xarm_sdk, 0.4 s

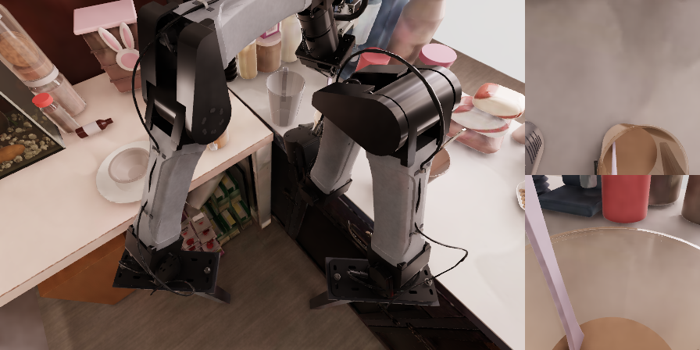R 358 -137 54, 88 -43 -20, -44 -90 0, 84. L 409 -120 198, 28 -38 -88, -59 -79 15, 10. Camera -83 3 553, 52 4 -86, 5 -100 -2
right.set_servo_cartesian([358.5, -137.5, 53.7, 179.1, -78.6, -25.1])
right.set_gripper_position(779)
left.set_servo_cartesian([409.2, -119.8, 198.4, 170.3, -26.6, -32.2])
left.set_gripper_position(95)

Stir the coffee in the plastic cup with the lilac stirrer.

right.set_servo_cartesian([332.4, -137.3, 66.4, 186.9, -79.4, -34.6])
right.set_gripper_position(850)
left.set_servo_cartesian([399.5, -110.5, 223.9, 170.2, -28.6, -32.2])
left.set_gripper_position(259)
